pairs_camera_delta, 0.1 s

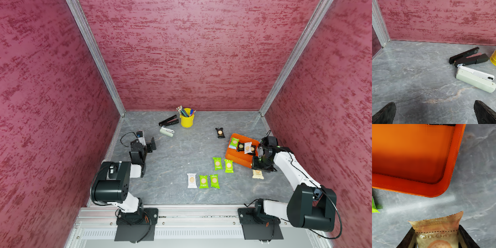R 402 249 853, 2 52 85, 98 17 -13, 42. L -252 95 932, -6 -55 83, 100 -8 2, 92. Camera 893, 1 -64 -77

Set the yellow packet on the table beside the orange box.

R: position x=-1 y=+24 z=+25 rotation rx=+0.0 ry=-2.0 rz=-1.8 grip=-3 | L: position x=+0 y=+0 z=+0 grip=+1
